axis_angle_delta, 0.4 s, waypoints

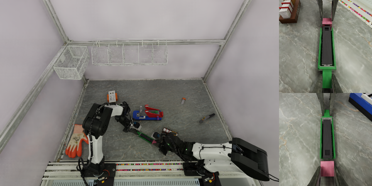R 149 -47 29, 40 64 -65, 86 -51 2, 23. L 223 75 20, -41 -68 -60, -86 51 0, 14. Camera -118 54 881, 63 0 -78, -1 -100 -1

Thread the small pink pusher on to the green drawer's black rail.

right position: 0.6 0.8 0.3; rotation: 0.61 -0.14 -0.78 0.4; gripper: 0.0
left position: 0.0 0.0 0.0; gripper: 0.0
